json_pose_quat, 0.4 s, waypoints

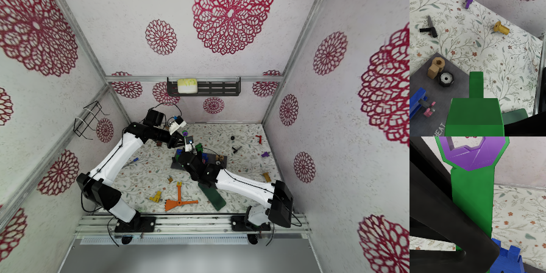R 288 24 297, 89 31 -34, 29 -95 -9, 29. L 312 32 323, 8 -84 -54, -88 -31 35, 14. Camera -118 -61 887, 64 -1 -77, -1 -100 0
{"right": {"position": [0.288, 0.024, 0.297], "rotation": [0.123, -0.812, -0.096, -0.563], "gripper": 0.029}, "left": {"position": [0.312, 0.032, 0.323], "rotation": [0.390, 0.762, -0.436, 0.278], "gripper": 0.014}}

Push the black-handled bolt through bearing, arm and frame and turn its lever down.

{"right": {"position": [0.248, 0.000, 0.308], "rotation": [0.111, -0.817, -0.084, -0.560]}, "left": {"position": [0.330, 0.052, 0.307], "rotation": [0.392, 0.761, -0.437, 0.276], "gripper": 0.000}}
